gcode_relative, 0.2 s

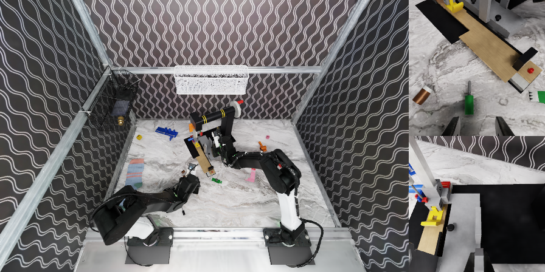R 473 7 76, 77 38 -51, 43 -90 -1, 6. L 268 122 54, 77 -21 -61, -25 -97 2, 36. Camera -125 62 900, 63 0 -78, 0 -100 0

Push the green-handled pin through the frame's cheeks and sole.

T1 G91 G1 X0.6 Y0.0 Z0.0 A0.0 B0.0 C0.0 S0.0
T2 G91 G1 X-0.1 Y0.4 Z0.1 A0.3 B0.0 C0.2 S35.9
